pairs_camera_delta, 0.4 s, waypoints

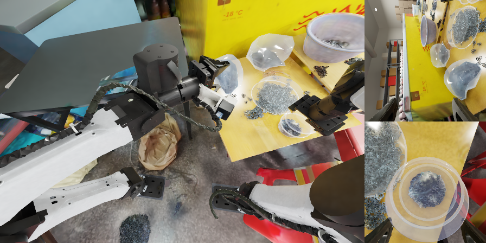R 454 -8 437, 40 23 89, 51 75 -43, 87. L 105 -124 327, 85 -40 33, -7 55 83, 69. Camera 548, -11 -44 -89

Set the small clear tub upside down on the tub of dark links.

R: position x=-3 y=+7 z=+8 rotation rx=-1.6 ry=-1.9 rz=+0.5 grip=-2 | L: position x=+0 y=+0 z=+0 grip=+1
